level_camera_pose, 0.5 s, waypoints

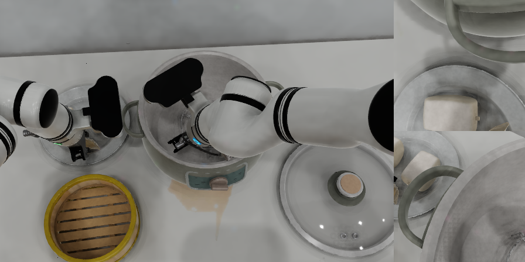R -23 734 345, -24 91 33, 81 0 58, 4. L -229 771 351, -3 96 26, 15 26 -95, 26. Camera 796, 0 90 44, 100 0 0
R494683336476591533581500558004 L443693338497596526515526405026

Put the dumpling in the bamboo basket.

R494684336477592533581500558015 L442694338498596526515526405009
